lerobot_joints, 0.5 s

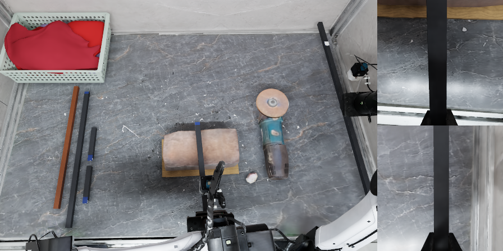R joints -29 116 84 -36 -8 -29, 419 -511 58, 39 -5 -92, 1 -100 6, 14. L joints -84 113 91 -70 -20 -89, 94 -60 102, 33 4 -94, 7 -100 -2, 14. Camera 71 -14 781, 37 -1 -93, -2 -100 0
{"right_j1.pos": -28.9, "right_j2.pos": 116.1, "right_j3.pos": 83.5, "right_j4.pos": -36.0, "right_j5.pos": -8.3, "right_j6.pos": -29.2, "right_grip.pos": 15, "left_j1.pos": -83.7, "left_j2.pos": 113.2, "left_j3.pos": 91.2, "left_j4.pos": -69.8, "left_j5.pos": -19.7, "left_j6.pos": -88.5, "left_grip.pos": 15}

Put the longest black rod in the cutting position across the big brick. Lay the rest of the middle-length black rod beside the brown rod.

{"right_j1.pos": -10.1, "right_j2.pos": 104.0, "right_j3.pos": 92.1, "right_j4.pos": -49.7, "right_j5.pos": 0.3, "right_j6.pos": 0.8, "right_grip.pos": 0, "left_j1.pos": -59.4, "left_j2.pos": 99.6, "left_j3.pos": 83.5, "left_j4.pos": -64.8, "left_j5.pos": -17.3, "left_j6.pos": -61.0, "left_grip.pos": 0}
